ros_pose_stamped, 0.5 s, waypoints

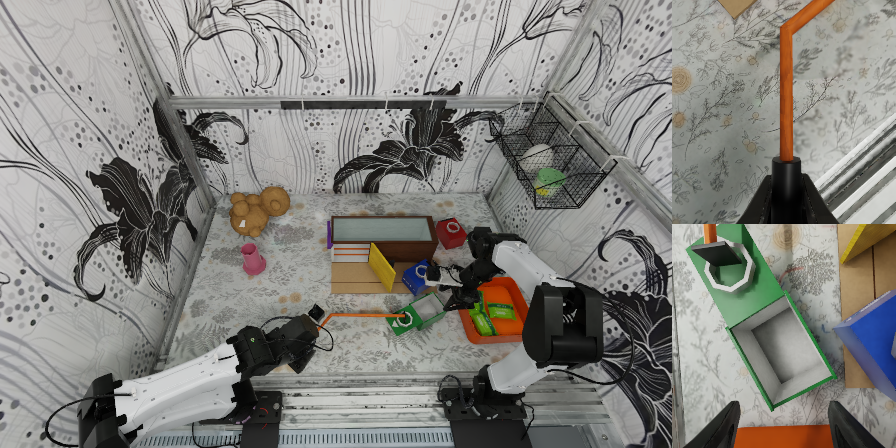R 247 -248 104, -8 41 -91, 99 -9 -12, 65. L 125 148 92, 38 -29 -88, -66 -75 -4, 17. Camera -146 69 908, 64 -1 -77, -2 -100 0
right_pose: {position: {x: 0.2465, y: -0.2482, z: 0.1036}, orientation: {x: -0.729, y: -0.649, z: -0.111, w: 0.184}}
right_gripper: {position: 0.0649}
left_pose: {position: {x: 0.1250, y: 0.1479, z: 0.0921}, orientation: {x: 0.906, y: -0.344, z: 0.237, w: 0.069}}
left_gripper: {position: 0.0166}

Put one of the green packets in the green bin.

right_pose: {position: {x: 0.2489, y: -0.2892, z: 0.1035}, orientation: {x: -0.908, y: -0.375, z: -0.091, w: 0.165}}
right_gripper: {position: 0.0549}
left_pose: {position: {x: 0.1250, y: 0.1479, z: 0.0921}, orientation: {x: 0.906, y: -0.344, z: 0.237, w: 0.068}}
left_gripper: {position: 0.0000}
